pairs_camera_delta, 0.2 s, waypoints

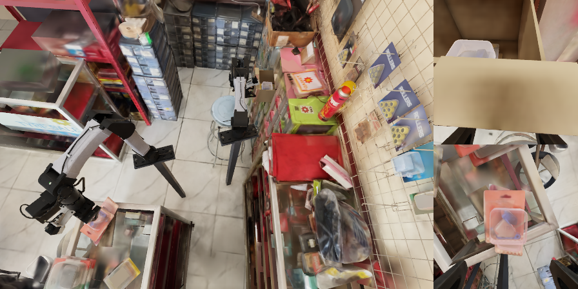R -511 262 822, -13 61 78, -89 -43 19, 92. L 267 -377 1519, 84 20 50, 2 91 -41, 64. Camera 1313, 0 -41 -91

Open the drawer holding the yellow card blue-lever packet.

R: position x=+0 y=+0 z=+0 grip=+1 | L: position x=-53 y=+2 z=-9 rotation rx=-0.9 ry=-10.8 rz=+6.3 grip=-10
